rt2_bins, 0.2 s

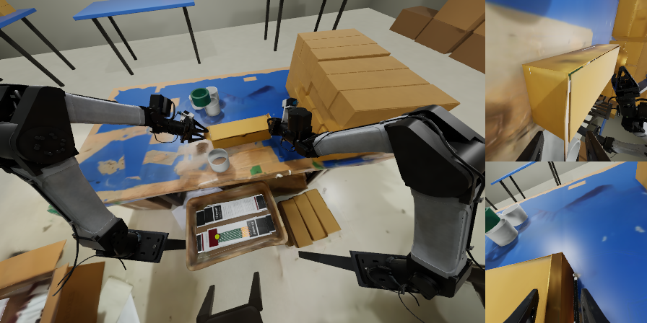R 524 -64 86, 85 41 -34, 28 -89 -36, 43. L 438 244 79, 25 -80 -55, 17 -52 84, 43. Camera 31 17 528, 52 8 -85, 8 -100 -4

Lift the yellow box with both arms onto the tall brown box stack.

0 131 129 128 128 129 128 140 128 127 127 129 128 127 145
